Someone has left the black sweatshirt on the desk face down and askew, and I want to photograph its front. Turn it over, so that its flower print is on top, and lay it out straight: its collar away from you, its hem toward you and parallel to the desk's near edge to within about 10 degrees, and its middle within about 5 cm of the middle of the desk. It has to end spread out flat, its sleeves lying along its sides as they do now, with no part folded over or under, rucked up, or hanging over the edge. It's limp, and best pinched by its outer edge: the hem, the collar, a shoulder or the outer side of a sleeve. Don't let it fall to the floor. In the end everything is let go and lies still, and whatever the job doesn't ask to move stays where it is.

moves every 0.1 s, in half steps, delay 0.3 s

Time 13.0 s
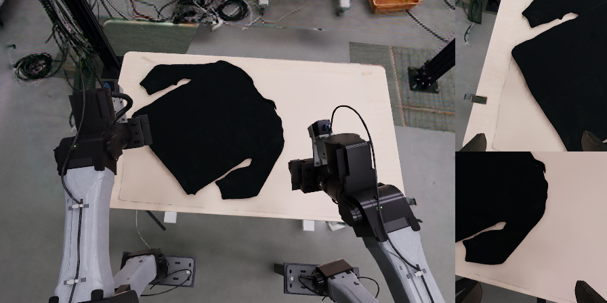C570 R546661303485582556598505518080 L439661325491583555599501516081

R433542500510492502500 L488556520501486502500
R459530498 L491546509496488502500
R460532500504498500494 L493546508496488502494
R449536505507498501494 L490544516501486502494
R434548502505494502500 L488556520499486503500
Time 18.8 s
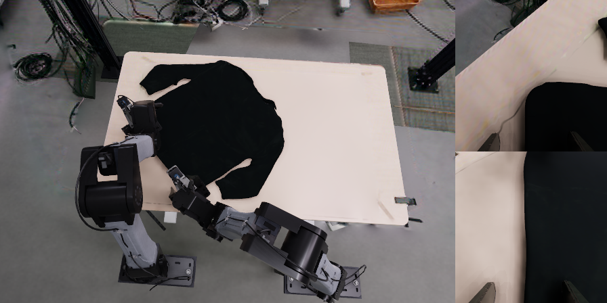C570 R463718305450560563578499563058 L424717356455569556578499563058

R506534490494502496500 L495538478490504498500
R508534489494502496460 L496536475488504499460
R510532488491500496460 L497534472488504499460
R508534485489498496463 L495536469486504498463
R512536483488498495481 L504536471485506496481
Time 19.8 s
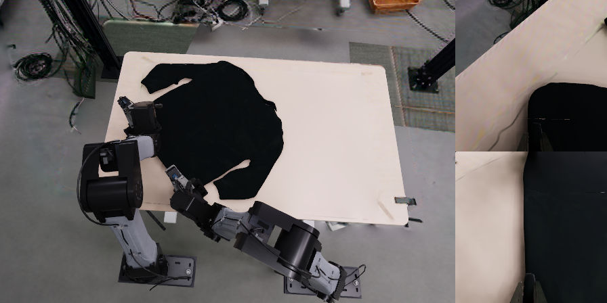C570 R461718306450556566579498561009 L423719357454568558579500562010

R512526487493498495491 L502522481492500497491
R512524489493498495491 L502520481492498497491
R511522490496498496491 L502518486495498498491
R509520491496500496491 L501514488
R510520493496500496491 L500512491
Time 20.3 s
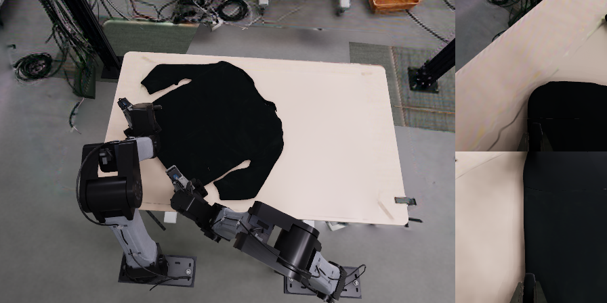C570 R461719306450557565579500561009 L423720357456568558579499561010

R508518494496500496491 L500512491
R508518494496500496491 L500512491
R508518494496500496491 L500512491
R508518494 L500512491
R508518494 L500512491
R508518494 L500512491
R508518494 L500512491
R508518494 L500512491
R508518494 L500512491
R508516494 L500512491
R526482512490500503491 L519478511497500495491
R542446530484500508491 L537444529500500491491
R550410537479498511491 L547418541505498484491
R552382550481502512491 L556394557514498479491
R547358548491508513491 L559358564526500476491
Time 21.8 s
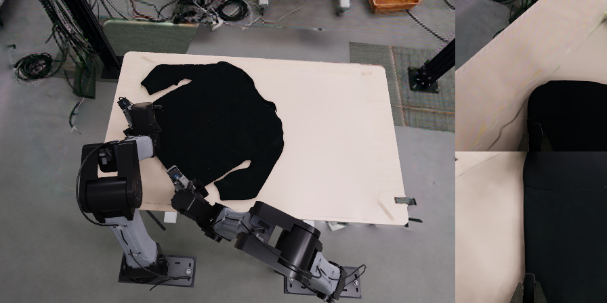C570 R462718305449559563579502562009 L424720355456571555579501561009

R528378546503510514491 L546362569535500480492
R510404546514512515491 L530370572541502488492
R514382549516512514491 L531348574542502490491
R511384548517512512491 L526354570541502493492
R503386550521512514491 L522356574545500495492
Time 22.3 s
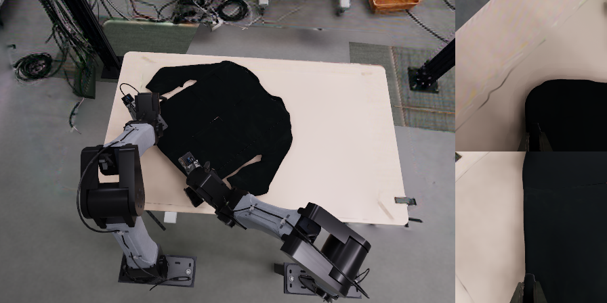C570 R472708305447571547576514564009 L432716353465583544577499563009

R495406552523512515491 L510370573543500501492
R492410551523512515491 L506376571541500502492
R491410549523512515491 L505376572541500502492
R491410549523512515491 L505376572542500503492
R505374538525510510491 L518342558545498495492
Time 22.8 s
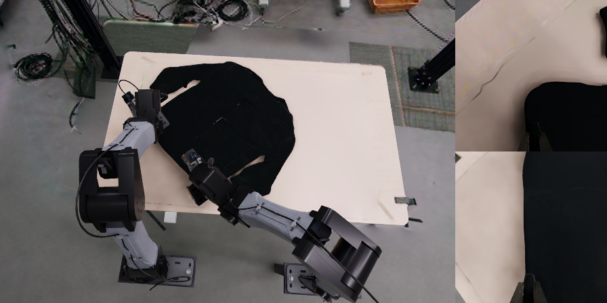C570 R475705305448573545576515563009 L435713353469584544577495564009

R519348520525508505491 L527324536543496487492
R527336500525504501491 L530324512539492480492
R528346488524502495491 L530338496538488474492
R528364479524500490491 L527352487537486470492
R526374476528500488491 L522354482537486470492
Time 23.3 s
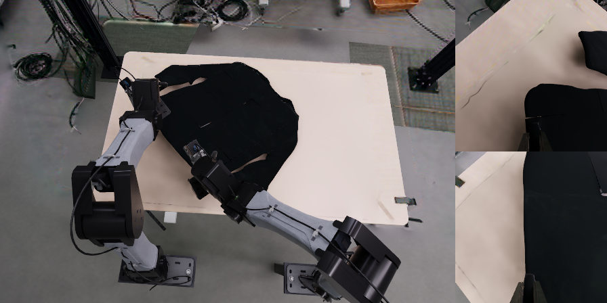C570 R478689308450569553579512560009 L440694359475578558579482558009

R521376470531502487491 L519350479538486470492
R518376469532502484491 L518346478541486470492
R512374467534502483491 L512342476541486470492
R507372465532502484491 L505340475540486469492
R500368464531502482491 L496338475537486468492
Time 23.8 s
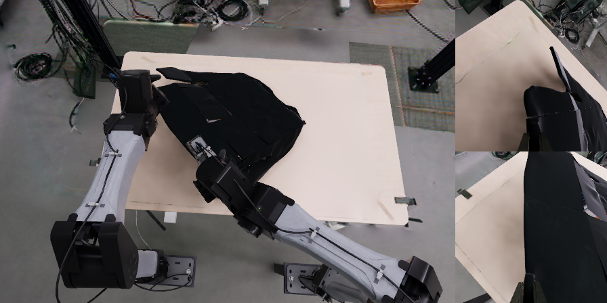C570 R485665303456566561579497561009 L448669353489570571573457553009

R494366465529502481491 L487340475536486464492
R478372466526500480491 L477344476534486465492
R469388469525500478491 L464352478532488470492
R460406473524498477491 L457372481527490478492
R457416472522498478491 L455386482523492484492
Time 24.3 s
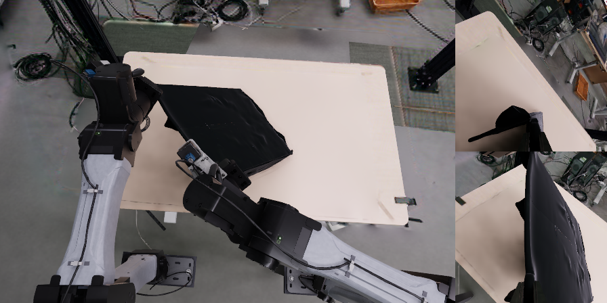C570 R489638295466561572578475558009 L452642346502557582560433544009

R458432474518496482491 L459402485521494489491
R461444477515496486491 L462412488520496495491
R469468482511494490491 L473436491516496501491
R475488486505494493491 L480458496512498505491
R481502489502494495491 L487474500508500507491
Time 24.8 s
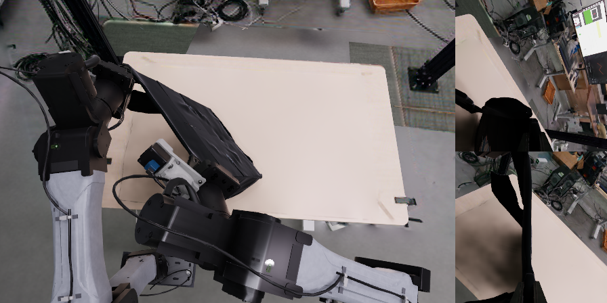C570 R484618291476555580574457552009 L447622342508546589543418538009

R481504489502494495491 L487476500509500509491
R481506489502494495491 L487476500509500509491
R481506489502494495491 L487478500509500509491
R484506490500494496491 L489478501507500510491
R489504492498494496491 L494480501507500510491
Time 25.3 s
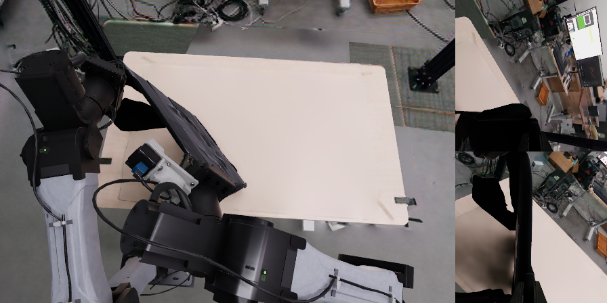C570 R483615290477553582573454551009 L445618341508543590540416537009

R491506491498494496491 L494484501506500508491
R492508493498494496491 L494494501503500505491
R495508494498494496491 L494496501
R496508496498494496491 L494498501
R496510496 L495498503
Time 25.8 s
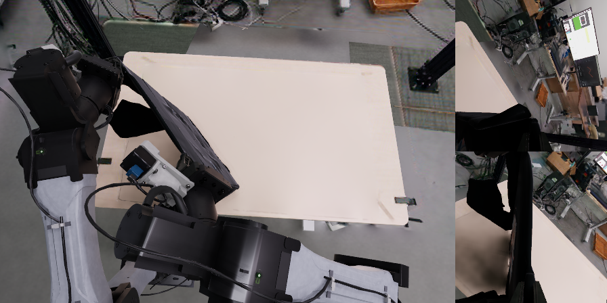C570 R482614289477551583573453549009 L445616341508541591542416534009

R497510495 L496502502
R499508494
R500506496
R499504494
R497504495
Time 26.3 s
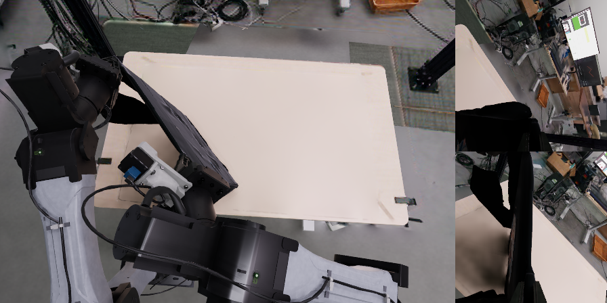C570 R481615290477551583572452550009 L444615341508541591544416533009

R498504496
R498504496
R498504496
R498504496
R498504496
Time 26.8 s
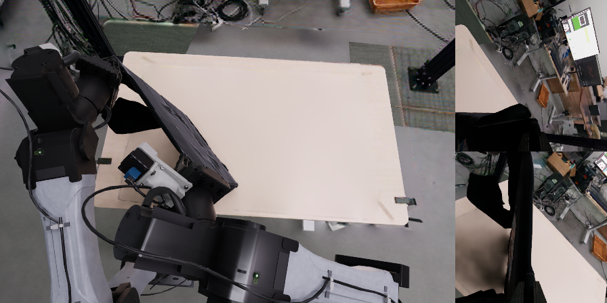C570 R481615289477551583572452550009 L444615341508541591544417533009

R498504496
R498502496
R498502496
R496502497
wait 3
R476508505490496512491 L468508503500494500491
R453514513483492520491 L440514505498492501491
R452518511483490520491 L440516505496492502491
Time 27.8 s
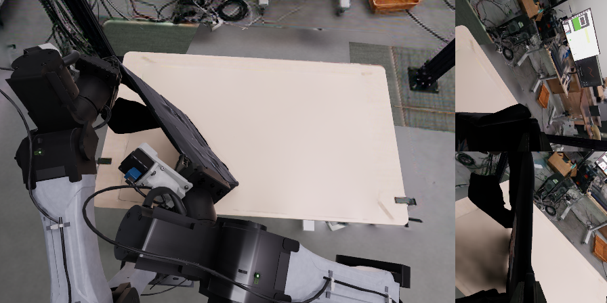C570 R481615289476551582572452550009 L444616341507541591544417534009

R445528512480490519491 L436528506495496503491
R440536514477490521491 L430538508493500504491
R448536513479492517491 L445538510493502504491
R449548510478492518491 L445548510493504504491
R446554509475490522491 L440556505493506504491
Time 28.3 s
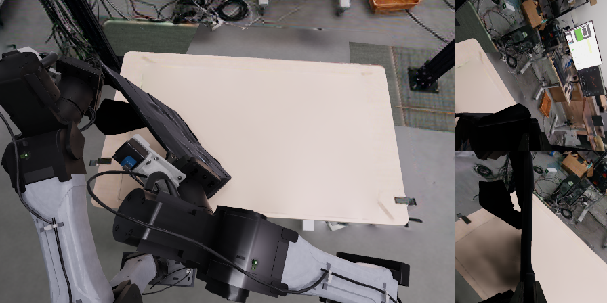C570 R476615291466554577574464557009 L435615340501540592543417536009

R460546505477492516491 L455556505491506500491
R466550504477492516491 L462564504491510500491
R461556506475492522491 L459566503492510502491
R462558505478494518491 L456570502491506500491
R471568505479496517491 L467580505488508504491
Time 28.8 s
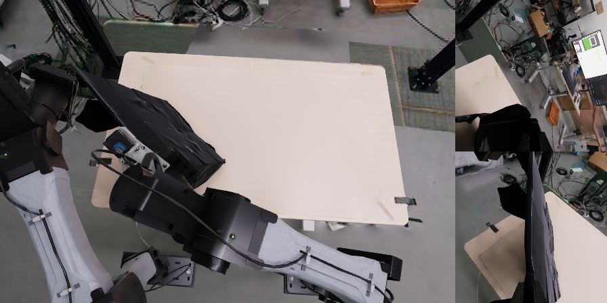C570 R464622293451556566572484567009 L420620340494541591546420539009

R475574508482496518491 L473586505487508506491
R479578508481496516491 L472590503486508507491
R476582510484498513491 L470598504483506506491
R473580513488500511491 L468600507483506506491
R476576514490500507491 L470598506485506505491
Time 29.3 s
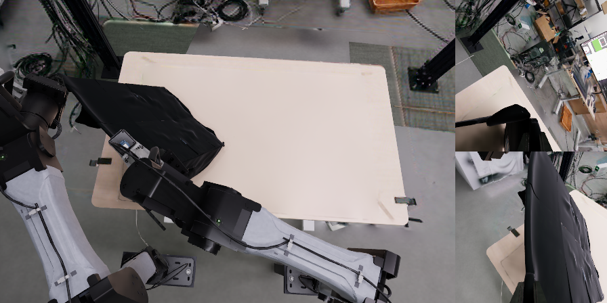C570 R456633295439555557568500573009 L410627339489542590552425541009

R473578527491502504491 L466600517485504505491
R471580537494502501491 L462602523482504505491
R473580540 L462606526481502503491
R485564532496504496491 L472592516484504499491
R488552530 L479578515486504498491
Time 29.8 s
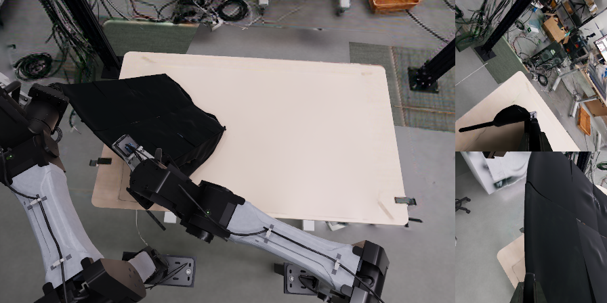C570 R448648297430551550563512576009 L402639341483545588560434545009

R490540530499504498491 L482566518488504499491
R489538532 L483562520490504498491
R493538530 L487558518490506498491
R494536528500504496491 L490552516492506497491
R496530527502504495491 L492544515495506498491
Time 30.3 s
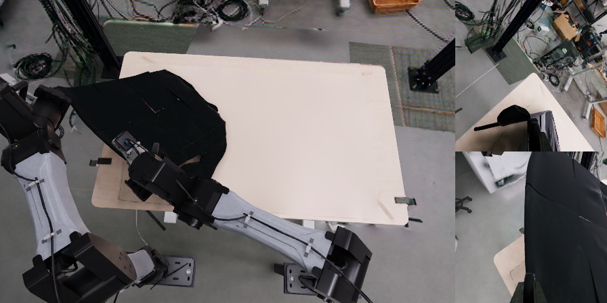C570 R443657302429552548562515577009 L397649345480549585562439550009

R498526528503506496491 L494540514495508498491
R498522528503506496491 L494538514495508498491
R498522528503506496491 L494538514493506499491
R498522528504506496491 L496534513496508500491
R501516524504506496491 L499524512497508499491
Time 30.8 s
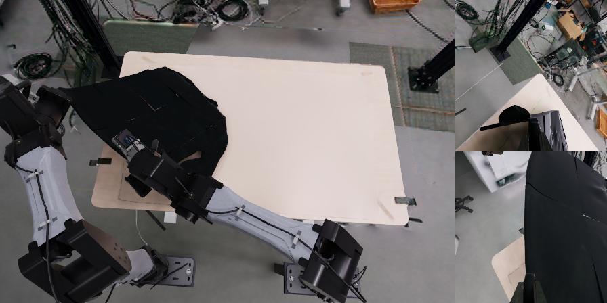C570 R441661304428552546562516577009 L394654347479551584562441552009

R503510523504506496491 L503518510497510499491
R505508522504506496491 L503518510497508499491
R504506521504506496491 L503518510499508498491
R504506521504506496491 L503518510499508498491
R504506521504506496491 L504518509499508498491
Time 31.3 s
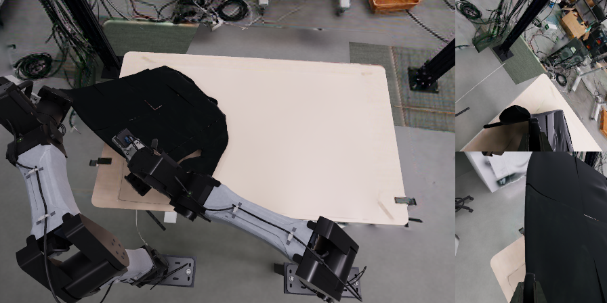C570 R440663305428552546561517577009 L393657348478552582562442553009

R504506521504506496491 L504518509499508498491
R504506521504506496491 L504518509499508498492
R504506521504506496491 L502518508499508498491
R504506521504506496491 L504518507497508499491
R504506521504508496491 L504518507497508499491
R504506521504508496491 L502518508499508498492
R504506521504508496491 L502518508499508498491
R523524515504508496491 L521540503494508501491
R543544510504508494491 L541562497490508503492
R562562503500506491491 L555582488486506503491
R579548496500508491491 L571574480482508505492
R589542494499508489491 L577576475480506505491
R589544494501508488491 L576578473478506505492
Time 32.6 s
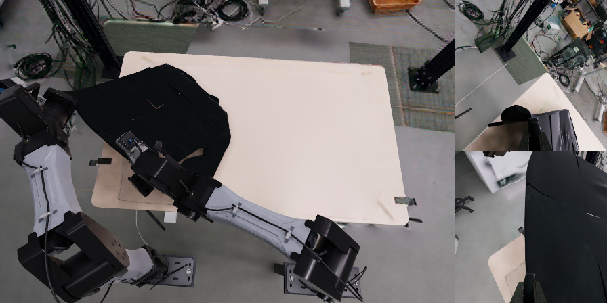C570 R442667305427551546561517578009 L395660349476553582563445554009

R588536492502508490491 L577568470479506506491
R585522486504508494491 L576548469480504510492
R582506486504508496491 L576528469484504513492
R579514492504508498491 L569532472483502515492
R570526496504508498491 L557540476482500518492
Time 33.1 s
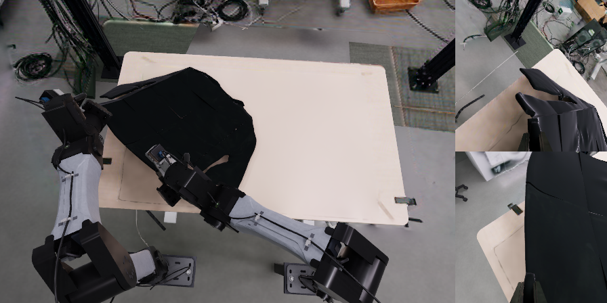C570 R455677301430556545562516576009 L409672345475561575566454559009

R561538496503508496491 L546548477481498516492
R547532499502508495491 L529538478486498512492
R538526503502508495491 L518538482487498509492
R531528509503508496491 L512538485488498508492
R531532509503508496491 L512540487487498506492
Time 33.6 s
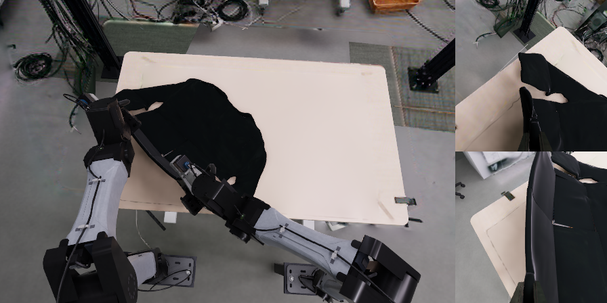C570 R469682297431556546564516576009 L425679342468565568574472562009

R530532510502508495491 L511544490487500506492
R528528511500508496491 L510546493487500505492
R528528511499510494491 L509546491487500505492
R526528512499510494491 L509542491488500504492
R526530512500510496491 L509542491488502504492
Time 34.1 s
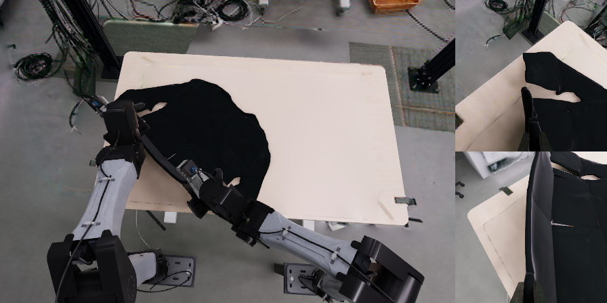C570 R472685296431555547563515576009 L427682340462566565574480564009

R526528512500510496491 L507540492489502501492
R523526511499510494491 L505536493490502498492
R521522512499510494491 L504532494492502497492
R520520512499510494491 L503528492492502497492
R520520512499508494491 L503526492494502496492
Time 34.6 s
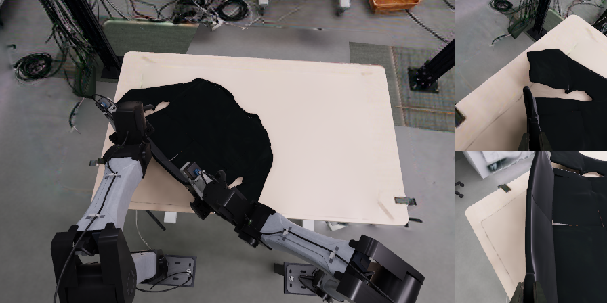C570 R473688295431555547563516576009 L429685340459566562575486565009

R520520512499510494491 L504526494494502496492
R520520512499510494491 L504528494494502496492
R520520512499510494491 L503526492494502496492
R520520512499510494491 L503528492494502496492
R520520512499510494491 L504526494494502496492
R520520512499510494491 L504526494494502496492
R520518512499510494491 L504526494494502496492
R520520512499510494491 L504526494494502496492
R520518512499510494491 L504526494494502496492
R533478521504512487491 L521492507503504483492
R547438528508516480491 L542458521509506469492
R551390535516520479491 L556414535521506458492
R547358546525526483491 L559368551535506453492
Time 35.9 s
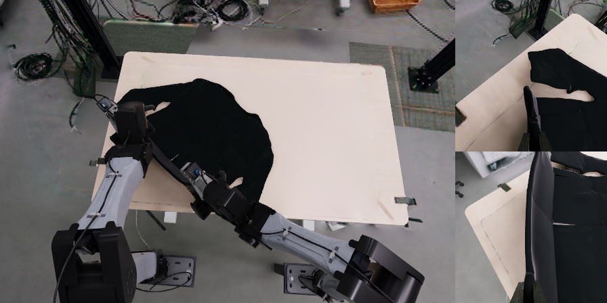C570 R473688295431555547563516576009 L429686340458566562575487565009

R541352537529526481491 L557348543541506453492
R538352526530524480491 L554346531543504452492
R531350513533522481491 L549350518538502452492
R528348502535522480491 L545350509538500452492
R522346495535522480491 L540344504538500452492
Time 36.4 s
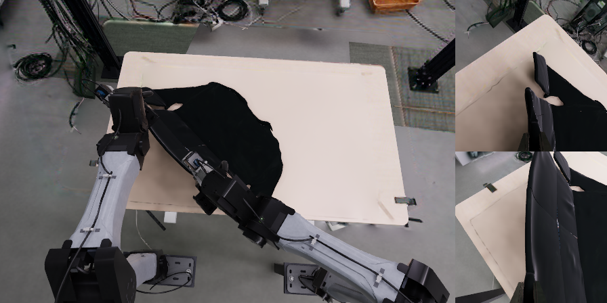C570 R481669297444564553570501572009 L439670344476568569572465560009

R517346489535522480491 L536340500538500452492
R503356487532520479491 L520346495535498453492
R490366485531516478491 L503360492529498456492
R478382482529514481491 L487380487525498461492
R473396482527512482491 L479392486522498464492
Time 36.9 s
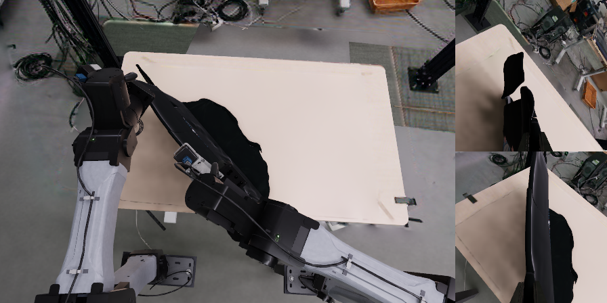C570 R486640294460561568574477563009 L447642345495556583563437546009

R473414482522510487491 L479410486519498470492
R474426484520508490491 L482424487514498475492
R481454489514506497491 L487452493509498482491
R487474496510504502491 L490474498504498487491
R492488497505504502491 L496492502501498488491
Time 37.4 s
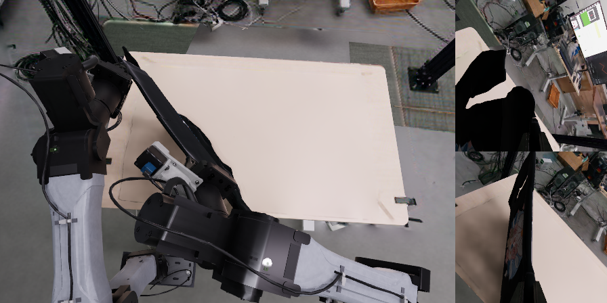C570 R483621290473557578571457556009 L446622342504544590551422536009

R490492498505504502491 L496496502500500491491
R490494498505504502491 L496498502500500491491
R490494498 L496498502500500491491
R493494499 L499500503499500494491
R496496500 L504502503499500494491
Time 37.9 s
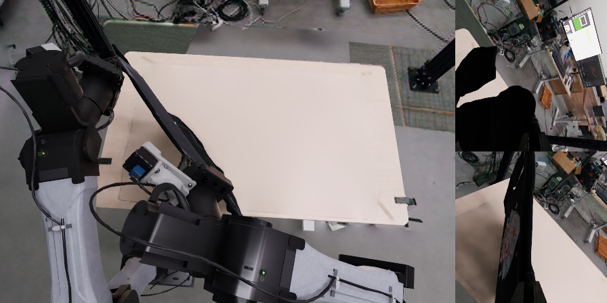C570 R482616289475554581571453553009 L444616341506540591547418533009

L506504504499502494491
L506506504
L506506504
L506506504
L505506502
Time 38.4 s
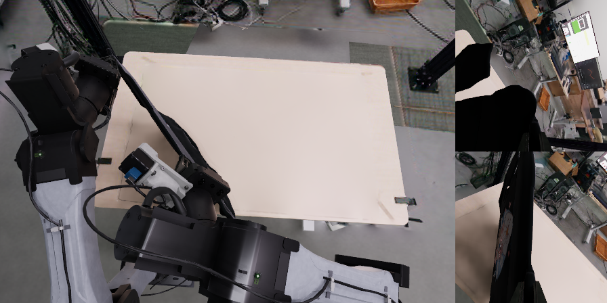C570 R481615289476552582572453551009 L443615341505540592545417533009

L505504502
L503504501
L503504501
L503504501
L502504499
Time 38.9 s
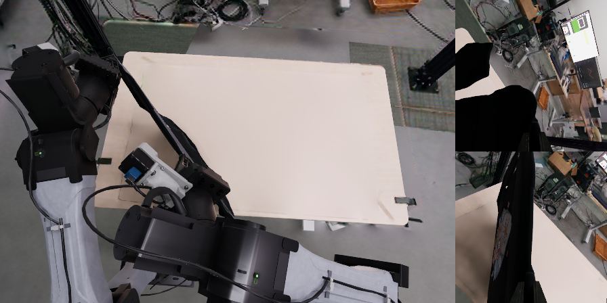C570 R481615289477552582572452551009 L444615341506540592544417533009

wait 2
R521486514 L523488515
R544472529501498497491 L544474529502500495491
R555462537 L550464537504498494491
R566470538 L559472537504496494491
R572482540 L564480537504496496491
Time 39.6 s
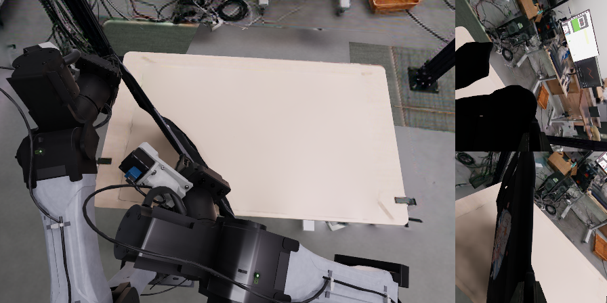C570 R482615290477552583572452550009 L445615343507540591544416533009

R569494539499496498491 L559492537503496496491
R567506540499496498491 L561506541
R568516542499498498491 L560516544
R566518538 L558516540500496500491
R569516539496496500491 L560516539
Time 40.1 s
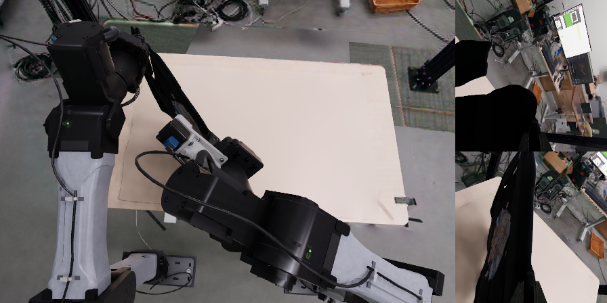C570 R494611298478552583573452549009 L457611351510537592542414530009

R573516542496494502491 L561512541502496499491
R569514539497494504491 L560508539
R571514538496494504491 L562508538503494501491
R573512539494494505491 L563506540504494500491
R570512537495494507491 L561504537504494500491
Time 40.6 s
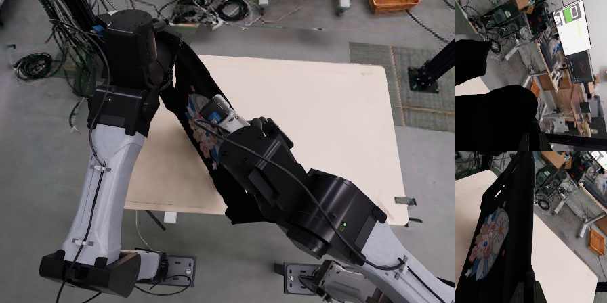C570 R508615308479553582574454549009 L472616361512537592540414530009

R569518535495494507491 L560510535
R573522533496494509491 L562512534
R568522528496494509491 L561512532
R565530523496494509491 L561520528502498504491
R561538519496496509491 L558526527503500505491
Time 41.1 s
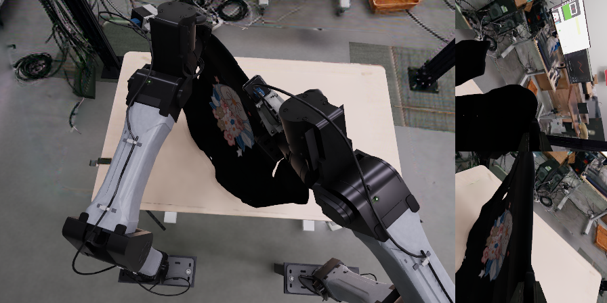C570 R520618316477555580576459550009 L484619370511536592539413530009

R555540515496496509491 L555526521501500506491
R550548511496500509491 L555536520498502510491
R547554510498500510491 L555540520499504512491
R543552505497502508491 L553538516499504512491
R540556500496502509491 L553544512496508515491
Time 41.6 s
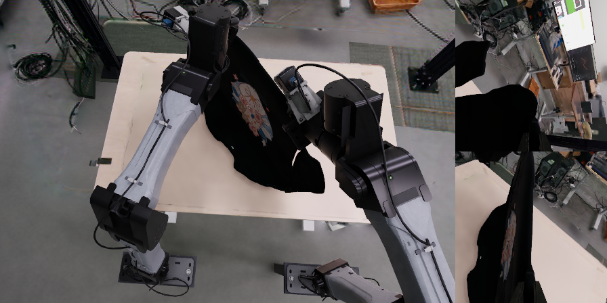C570 R532625324474558577579467552009 L496628377511538592540413531009

R535556498497504508491 L552544510496508515491
R532554497498504510491 L548538507499510516491
R523538493499502507491 L539530503498508514491
R520536490497502508491 L533530499498508514491
R517532489497502508491 L532526497498508514491
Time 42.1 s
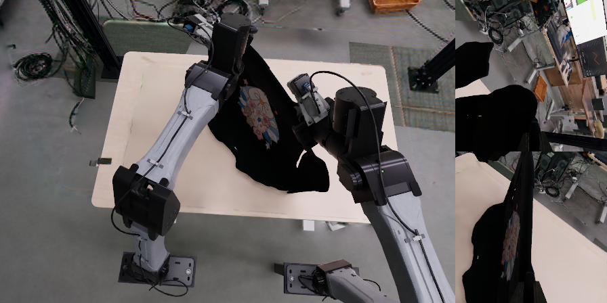C570 R540639328473559576583473550009 L505640382511542590545417533009

R517532489497502508491 L531524495498508514491
R514530488498502505491 L529526495497508513491
R514526488498502505491 L529522495499508512491
R514522488498502505491 L526518494499508512491
R514522488498502505491 L525520492499508512491
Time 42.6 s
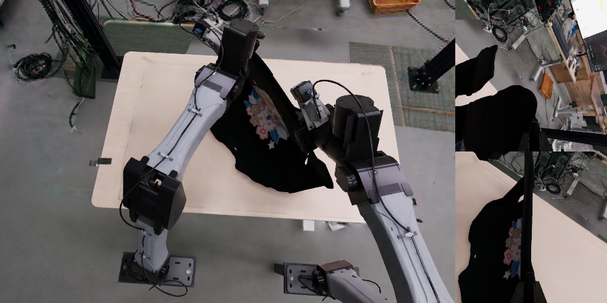C570 R542646329473559576584476548009 L509647384511545589550420534009

R513524487498502505491 L525522492498506510491
R514524488 L525524492498506510491
R513522487 L524524490496506511491
R512516487 L520520490496506511491
R509512487 L519514488498506510491
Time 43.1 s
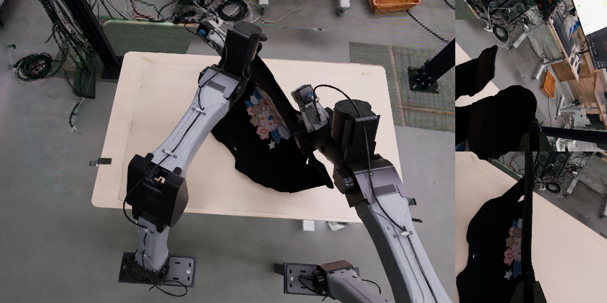C570 R543649329473559577585477547009 L511650385512545588552421533009

R509508487 L516510487498504510492
R509508487 L516510487498504510491
R509508487 L514510488500504509492
R506506490 L511510490499504507491
R502504495 L504508494
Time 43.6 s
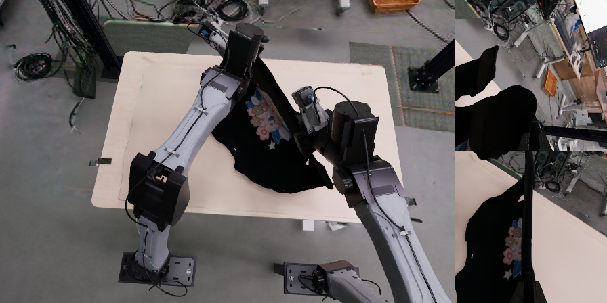C570 R543651329474559577586478546009 L512651385512546588553422533009

L503500496
hold
hold
hold
hold
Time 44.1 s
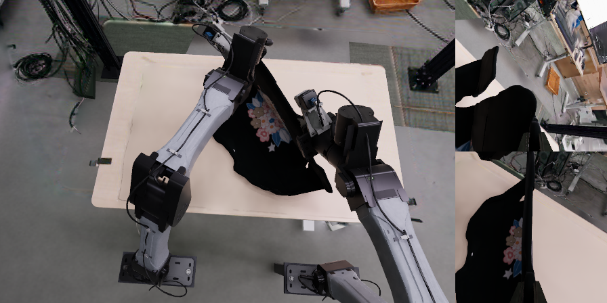C570 R544652327473559576586480547009 L513653384512547588556424533009

R500500500500500500524
R500500500500500500524
R506496504502504499516
R528488515506516495500 L496502500
R533490517505520493500 L494502501
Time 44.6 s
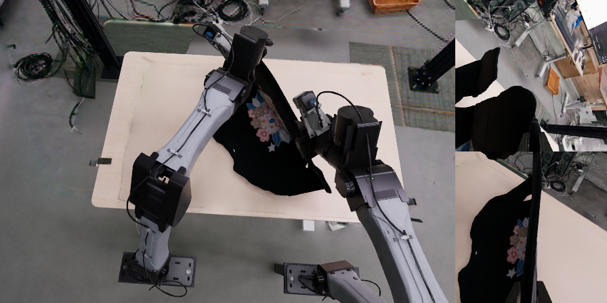C570 R542653326468560573584482551023 L514653383512546588556424533009

R533490517505520493500 L494502501
R547480499505518493526 L479522515497512504492
R560468481504516494526 L465542529495524507491
R561460469504512496512 L457556535493532513492
R566452467502508499513 L455562536493538517491
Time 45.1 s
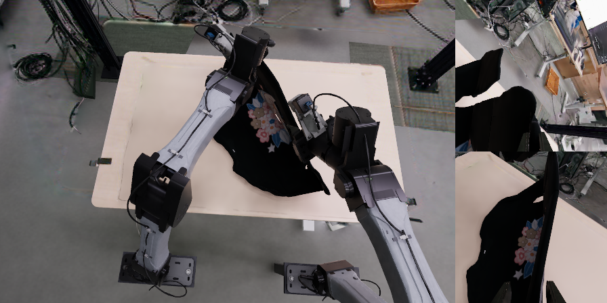C570 R540653325465560572583483554038 L514653383513546588556424532009

R565450465499502503513 L466570530494546519492
R552452474502500504506 L486570521493544517492
R549448473503496505508 L499562512491548518491
R554452466499494507508 L505546506493552517491
R548454476501494506500 L507528505496546513492
